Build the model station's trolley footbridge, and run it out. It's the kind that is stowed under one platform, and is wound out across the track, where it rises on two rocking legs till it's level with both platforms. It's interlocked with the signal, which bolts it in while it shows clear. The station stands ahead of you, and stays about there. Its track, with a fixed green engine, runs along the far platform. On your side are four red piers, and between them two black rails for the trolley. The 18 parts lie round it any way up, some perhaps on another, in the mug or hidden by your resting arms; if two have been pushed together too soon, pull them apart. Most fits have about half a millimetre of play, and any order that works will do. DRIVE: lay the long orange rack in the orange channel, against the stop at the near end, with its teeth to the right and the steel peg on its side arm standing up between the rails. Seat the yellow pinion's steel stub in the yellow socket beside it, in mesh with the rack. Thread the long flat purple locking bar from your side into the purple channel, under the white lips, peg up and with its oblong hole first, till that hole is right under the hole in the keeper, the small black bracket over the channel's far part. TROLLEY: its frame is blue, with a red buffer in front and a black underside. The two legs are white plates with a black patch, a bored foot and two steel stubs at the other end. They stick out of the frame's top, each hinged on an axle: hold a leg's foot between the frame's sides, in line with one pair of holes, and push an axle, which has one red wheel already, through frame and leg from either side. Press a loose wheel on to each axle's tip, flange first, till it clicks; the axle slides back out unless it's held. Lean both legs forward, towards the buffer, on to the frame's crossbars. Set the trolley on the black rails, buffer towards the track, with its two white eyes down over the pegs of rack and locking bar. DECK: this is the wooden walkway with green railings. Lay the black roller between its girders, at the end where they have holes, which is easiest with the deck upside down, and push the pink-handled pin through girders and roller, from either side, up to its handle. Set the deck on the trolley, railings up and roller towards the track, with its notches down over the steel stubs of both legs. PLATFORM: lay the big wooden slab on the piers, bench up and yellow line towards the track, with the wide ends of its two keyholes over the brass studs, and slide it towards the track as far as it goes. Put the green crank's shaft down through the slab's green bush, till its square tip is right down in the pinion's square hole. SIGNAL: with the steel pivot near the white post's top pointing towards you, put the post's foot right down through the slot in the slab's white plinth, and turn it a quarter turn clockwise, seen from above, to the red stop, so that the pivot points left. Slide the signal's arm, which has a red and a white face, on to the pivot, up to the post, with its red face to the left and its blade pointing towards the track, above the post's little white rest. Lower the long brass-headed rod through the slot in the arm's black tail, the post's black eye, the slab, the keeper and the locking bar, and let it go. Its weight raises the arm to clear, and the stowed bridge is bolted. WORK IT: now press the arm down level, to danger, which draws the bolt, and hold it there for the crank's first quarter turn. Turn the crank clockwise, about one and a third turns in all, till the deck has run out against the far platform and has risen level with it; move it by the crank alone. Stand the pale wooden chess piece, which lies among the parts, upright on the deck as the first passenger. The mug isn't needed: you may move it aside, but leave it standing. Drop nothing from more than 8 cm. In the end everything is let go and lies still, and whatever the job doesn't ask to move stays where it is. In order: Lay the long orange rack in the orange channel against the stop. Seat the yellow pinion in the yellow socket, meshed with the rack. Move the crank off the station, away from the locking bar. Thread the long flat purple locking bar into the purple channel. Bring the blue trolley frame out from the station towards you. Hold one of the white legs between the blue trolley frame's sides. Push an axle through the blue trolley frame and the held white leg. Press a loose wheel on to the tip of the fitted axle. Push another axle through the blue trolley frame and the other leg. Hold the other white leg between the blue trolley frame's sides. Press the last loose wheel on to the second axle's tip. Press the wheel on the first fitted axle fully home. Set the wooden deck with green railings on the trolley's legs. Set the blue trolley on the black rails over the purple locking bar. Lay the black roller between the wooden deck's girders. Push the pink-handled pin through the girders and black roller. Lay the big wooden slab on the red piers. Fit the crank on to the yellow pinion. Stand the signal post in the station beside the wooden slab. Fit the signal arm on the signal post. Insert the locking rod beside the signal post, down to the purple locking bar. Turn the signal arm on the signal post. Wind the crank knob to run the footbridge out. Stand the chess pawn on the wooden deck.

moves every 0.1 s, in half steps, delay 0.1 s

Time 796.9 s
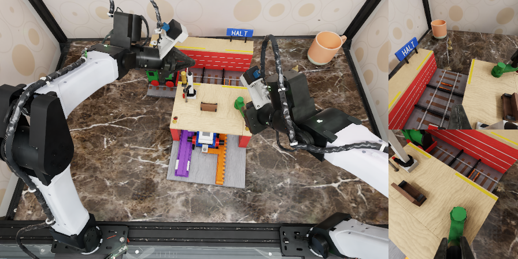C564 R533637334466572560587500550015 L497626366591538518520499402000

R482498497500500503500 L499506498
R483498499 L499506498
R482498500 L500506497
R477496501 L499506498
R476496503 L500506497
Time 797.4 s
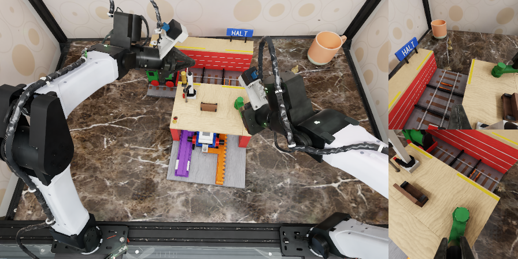C564 R531637334466572561587499549015 L497626366591538518520499402000

R474496504 L500506500
R471494506 L502506499
R472494508 L499506498
R474494509 L499506498
R475494511 L499506498
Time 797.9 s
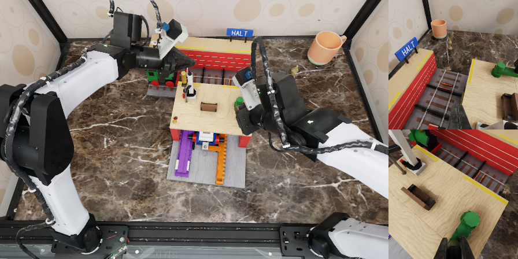C564 R527637334465572560586500550015 L497626366591538518520499402000

R478494511501502504500 L500506500
R478494514 L500506497
R479494516 L499506498
R480494517 L500506497
R479494518501504502500 L502506499
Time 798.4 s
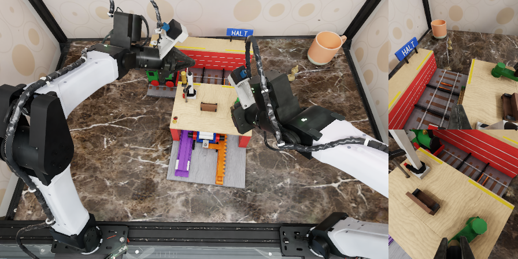C564 R524637335465572560586500551015 L497626366591538518520499402000

R481494521 L499506498
R483492520 L499506498
R487492522 L499506498
R488494523503506500500 L500506500
R488492523503506500500 L500506500
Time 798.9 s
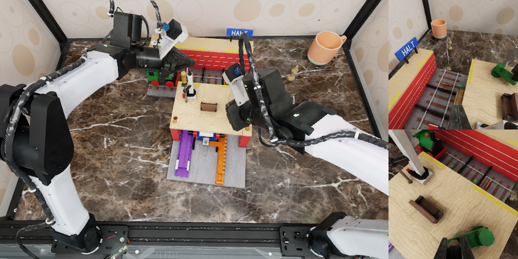C564 R522637337465572560586500551015 L497626366591538518520499402000

R490492525503506500500 L499506498
R491492526503506500500 L500506497
R494492527503506500500 L500506497
R495492528503506500500 L499506498
R496492530503506500500 L499506498
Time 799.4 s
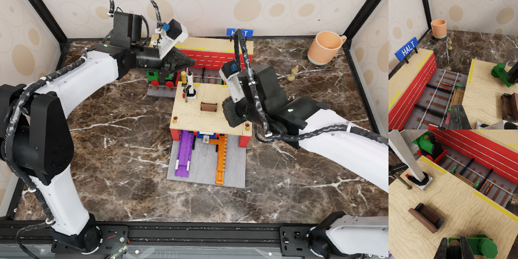C564 R520637339465572560586500550015 L497626366591538518520499402000

R495492528 L500506497
R496492522 L500506500
R497492518 L500506500
R497492515 L499506498
R499492514 L500506497
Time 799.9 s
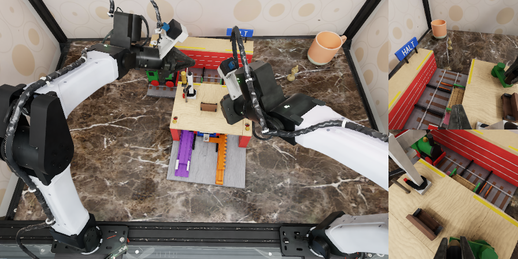C564 R519637341466572560587500550015 L497626366591538518520499402000

R499492514 L502506499
R499492514 L500506500
R499492514 L499506498
R499492514 L499506498
R498492513 L502506499
R499492508 L500506500
R500492506 L499506498
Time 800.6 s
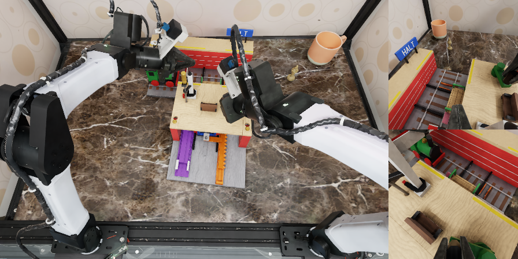C564 R519637342466572560587500549015 L497626366591538518520499402000

R500492506 L499504498
R500492506 L500506500
R500492506 L502506499
R500492506 L502504499
R500492506 L500506497
R500492506 L499506498
R501494504 L499506498
R500494503 L500506500
R500494503 L502506499
R500494503 L502506499
R500494503 L499506498
R500494503 L499506498
R500494503 L499506498
R500494503 L502506499
R501494510 L502500499
R500494516 L502496499
R501494520 L499492498
R503494521 L500486500
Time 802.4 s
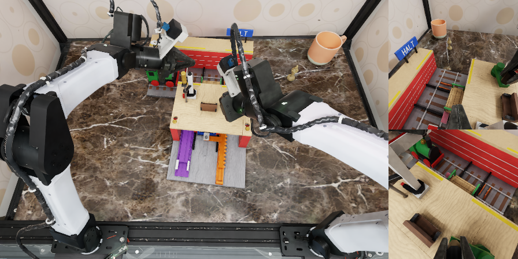C564 R519637343466572561588500548015 L497626366591539517520498402000

R504494520 L500482500
R504494520 L501478502
R507494520 L501474504
R507496520 L502468506507500496500
R507496518 L502466506509500498500
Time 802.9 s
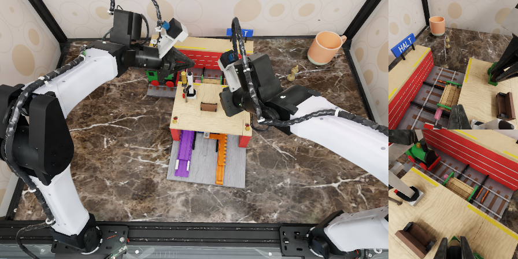C564 R520637347467572561588501547015 L497626364590541516520494402000

R509496516503498497500 L501464507510500496500
R512498516 L498460507510500496500
R512498516 L497458508513500497500
R514498517 L494454508515500495500
R516498515 L489452509516500494500
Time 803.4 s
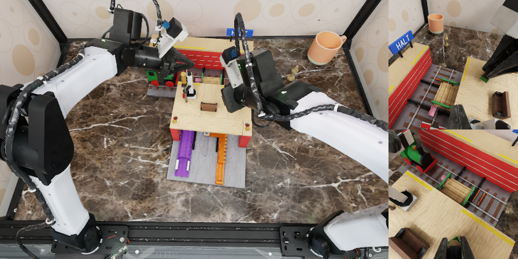C564 R521637350467572562588501547015 L496626364590542514520491402000

R515498514 L488450510516500494500
R516500512500496497500 L485448507516500494500
R516500510 L484444509518500493500
R515500508 L484442509519500494500
R517500507 L482440507519500494500
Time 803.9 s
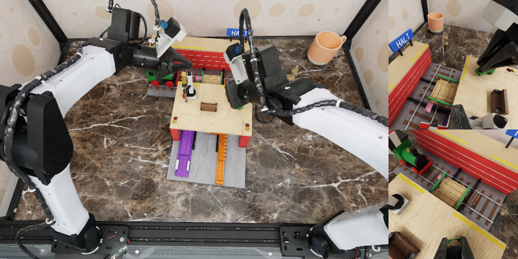C564 R524637352467572562589500546015 L495626364590542514520490402000

R517502507 L481438506519500494500
R517502504 L482436507520500493500
R517502504497496497500 L481434506520500493500
R517502501497496497500 L481430506522500494500
R516504500 L481428506522500494500
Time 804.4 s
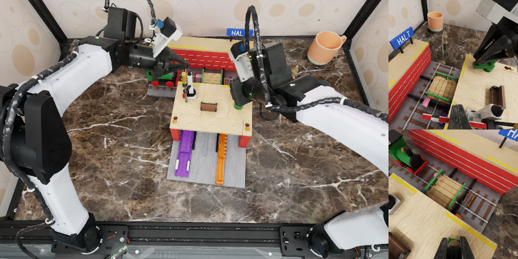C564 R527637354468572562589500546015 L492626363590542513519488403000

R520504499 L481426506523500493500
R523504499 L483424504523500493500
R526504496 L485422505526500493500
R530504495 L487414506529500491500
R534506494 L488408508532502491500
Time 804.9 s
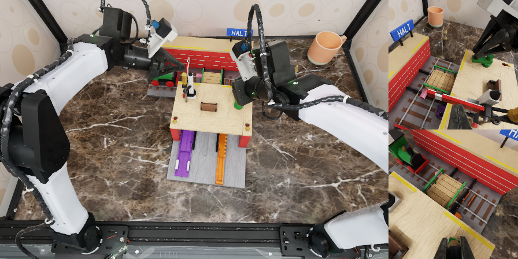C564 R527637354465572560587501549015 L489627362589545512521484403000

R536506493 L488404508533502490500
R539506490 L488400508535502491500
R538506486499502496500 L488396508536502490500
R535506485 L491392508538504488500
R532508482 L488392508538504488500
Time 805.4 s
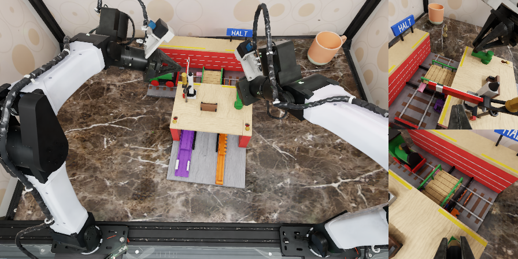C564 R531637354466572560588501548015 L487627362588546512522483404000

R533508480497498497500 L488392508536504487500
R531508478 L491394505536504487500
R529508475 L491392502536504487500
R529508472 L491390502536506487500
R528508471 L493390504536506487500
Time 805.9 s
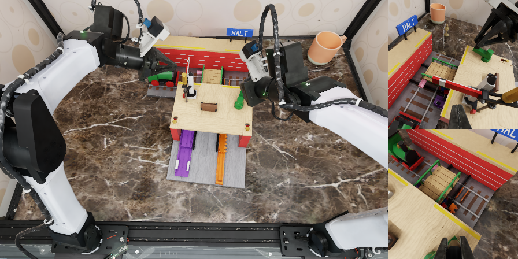C564 R534637353466572561588501548015 L484626362588546513522484404000

R525510468496498495500 L491390505536506487500
R522510468495498497500 L491394502535506485500
R519510467495496497500 L493396501534506487500
R518510463495496497500 L492396499534506487500
R517510462495496497500 L492392499535506485500
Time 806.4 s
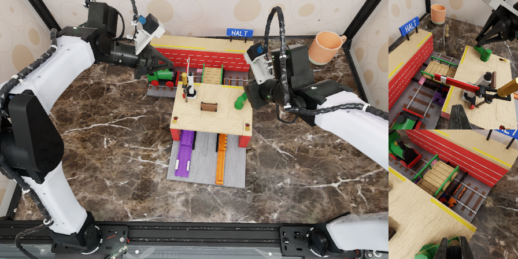C564 R536637351466572561588501547015 L481623362588547513522484404000

R516510460495496497500 L493394501535506485500
R514510458495496497500 L492394499535506485500
R512510455493494498500 L490392501536506487500
R510512457493496498500 L492394499536506487500
R507512457493494498500 L492394499536504487500
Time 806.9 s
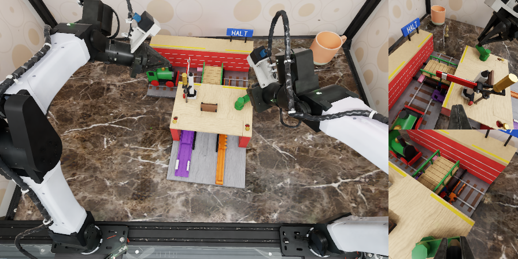C564 R538637348467571562588500548015 L479621362588546512522484404000

R506512455494494500500 L492396499536504487500
R503512455494494500500 L493396498536506487500
R499512453493494501500 L496400501534506487500
R496512456493494501500 L498404501534506487500
R496510456493494501500 L503408503534506487500
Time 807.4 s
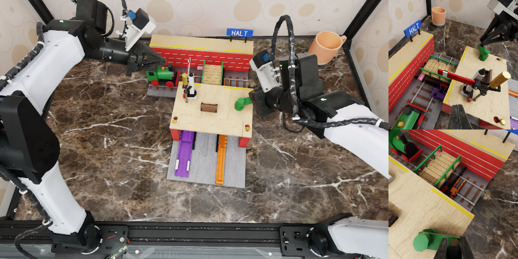C564 R539637345467571562588500547015 L477619361588546513522485404000

R495512454492494499500 L504412502534506487500
R492512451492494499500 L503412503534504487500
R489514451492494499500 L504412505535504488500
R492514454490494501500 L504414505534504487500
R490516458490494501500 L504414505534504487500
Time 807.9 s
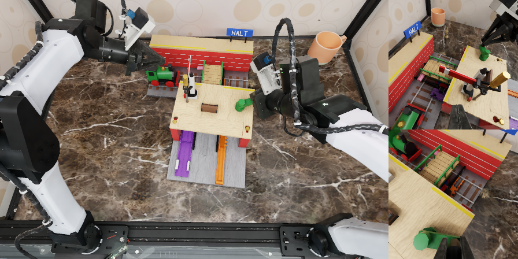C564 R539636344469570564589498546015 L477619361588546513522484404000

R492516460489492502500 L504414505535504488500
R492516460489492502500 L504414505535504488500
R490516458489490502500 L504414505534504487500
R490516458489490502500 L504414505534504487500
R490516458489490502500 L504414505535504488500
R490516458489490502500 L504414505535504488500
R490516458489490502500 L504412505534504487500
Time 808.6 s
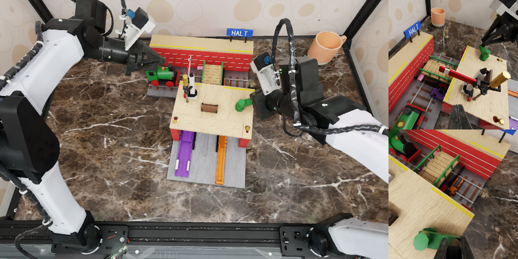C564 R539636344469570564589498545015 L477619361588546513522484404000

R500500500500500500500 L500500500500500500500
hold
L500496503
L502482509511500498500
L502466511517502496500
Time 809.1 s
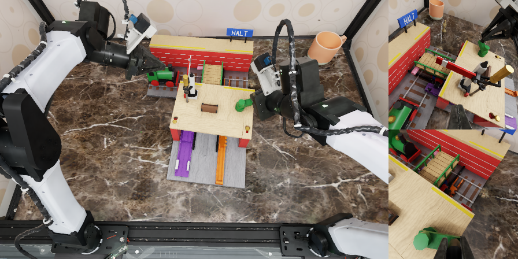C564 R539636344469570564589498545015 L477624360587549509523476406000

L503460513522502494500
L505460515522502494500
L505458515523502493500
L505458515523502493500
R499502498 L508454501519500497500
R502502499 L514450485513498502500
R503504500 L519442457505494509500
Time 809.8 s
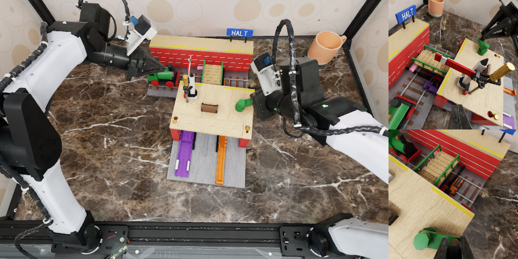C564 R539636344469570564589498545015 L476625358586551508524474407000

R503508500499502498500 L523426435502492514500
R503508500 L526412430505494515500
R506510500 L524414427504490517500
R506512500497502497500 L520432425500486518500
R506514500 L516448436499486517500
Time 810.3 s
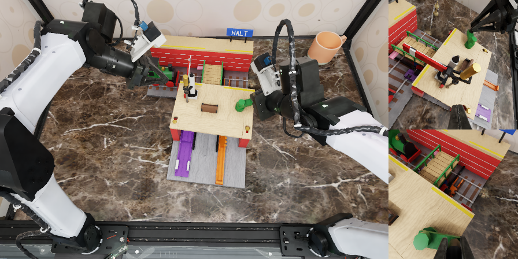C564 R539636344469570564589498545015 L480621343577563504532467411000

R506514500 L525464444497482521500
R506516500 L532478451498478525500
R506516500 L539492450498472531500
R506516500 L540492455501468531500
R506516500 L535488464508462530500
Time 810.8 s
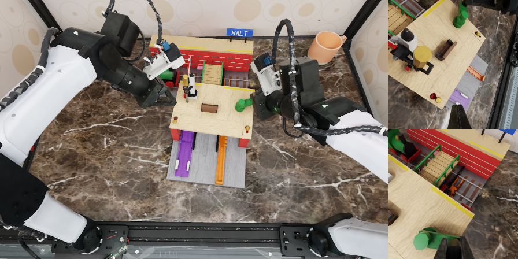C564 R539636344469570564589498545015 L486626328560580498547463420000

R506516500 L529486469512456529500
R507516499 L525482473518452527500
R506516498 L526478478522448523500
R506514498 L524472482530446516500
R505516496 L524470485535444512500
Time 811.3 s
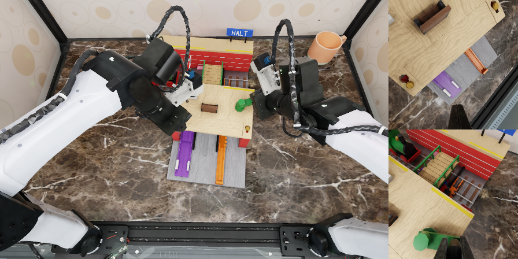C564 R539636344469570564589498545015 L490633314533594504570479432000

R505514496 L538480501542442506500
R505516496 L557490520547440499500
R505514496 L570502538549444492500
R505514496 L579510551546450486500
R503516495 L580512555542456482500
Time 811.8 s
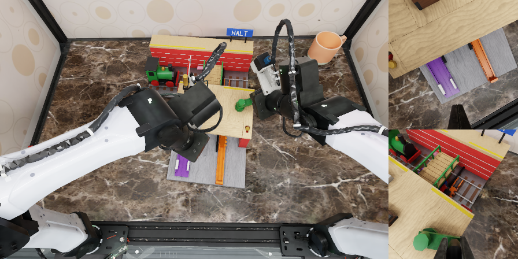C564 R539636344469570564589498545015 L496640308512596525586502449000

R503514495 L566494551536468477500
R505514496 L559486547533476474500
R505516496 L556482544529480472500
R505516496 L557486538526484475500
R505514496 L552482532522488476500
